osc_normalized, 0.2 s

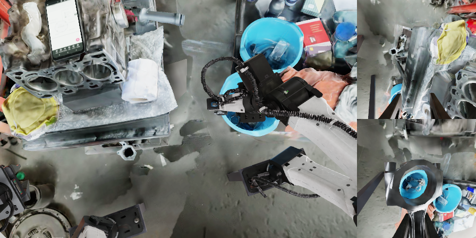R 214 -203 537, 28 8 -96, 94 -24 25, 18. L 190 366 637, 44 -4 -90, 90 5 44, 37. Camera 64 26 1247, 22 -7 -97, -31 -95 0

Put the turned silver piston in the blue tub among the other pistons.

[0.081, -0.289, -0.166, -0.014, 0.009, -0.002, 1.00, 0.000, 0.000, 0.000, 0.000, 0.000, 0.000, 0.19]
